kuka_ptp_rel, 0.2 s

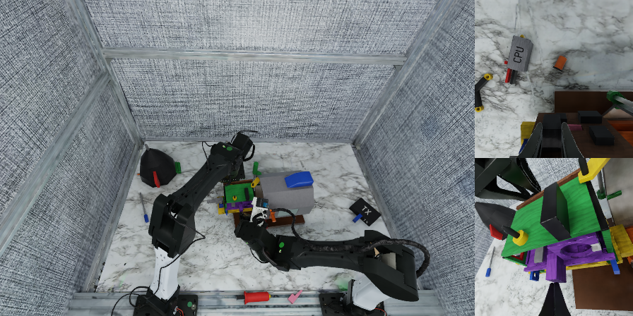R joints 67 97 51 12 39 57, 265 57 132, 83 35 -44, 10 -86 -50, 0. L joints -30 115 109 -67 -12 -37, 407 103 165, 36 3 -93, 13 -99 2, 20. Camera -92 98 900, 63 -3 -78, -1 -100 3

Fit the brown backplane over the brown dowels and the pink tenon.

L: PTP_REL {A1 0.05, A2 0.20, A3 0.32, A4 -0.13, A5 -0.22, A6 -0.20}
L: GRIP(0.0)
